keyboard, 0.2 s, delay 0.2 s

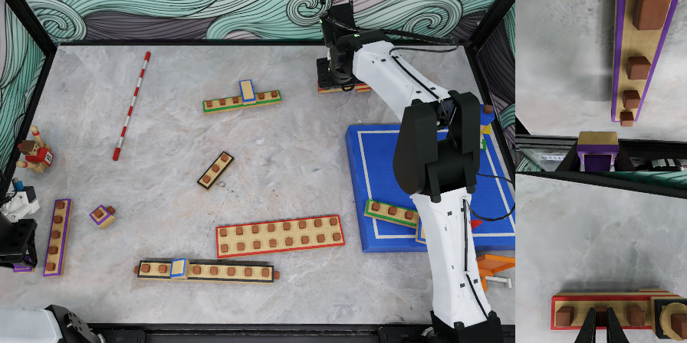R 194 677 600, 13 85 50, 99 -16 2, 13. L -430 658 150, 1 96 -28, 100 1 6, 31. Camera 717, 0 89 45, 100 0 0

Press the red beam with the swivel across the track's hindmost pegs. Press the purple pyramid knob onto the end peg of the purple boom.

R> x13 L> d7 f1 x13
